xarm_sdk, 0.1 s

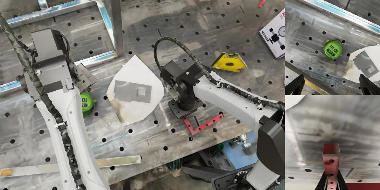R 285 -79 -3, -22 -5 -97, 21 -98 0, 16. L 412 258 165, 22 11 -97, 45 -89 0, 93. Camera 197 147 743, 25 -13 -96, -28 -96 6
right.set_servo_cartesian([284.6, -79.0, -3.3, 179.7, 13.1, 12.1])
right.set_gripper_position(145)
left.set_servo_cartesian([411.9, 258.1, 165.0, -179.8, -14.3, 27.0])
left.set_gripper_position(845)

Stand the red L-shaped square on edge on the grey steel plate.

right.set_servo_cartesian([310.4, -55.1, 54.8, 184.0, 3.2, 17.1])
right.set_gripper_position(0)
left.set_servo_cartesian([411.9, 258.1, 165.0, -179.9, -14.2, 27.0])
left.set_gripper_position(850)
